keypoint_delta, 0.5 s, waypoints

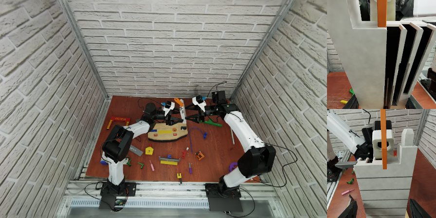R 146 598 445, -96 28 7, 8 3 100, 70. L 114 635 450, 99 -9 -10, -10 -2 -99, 60. Camera 915, 1 79 62, 100 -2 0

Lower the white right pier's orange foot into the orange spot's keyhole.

R581524447492499592547493568 L471524489512505589487491507
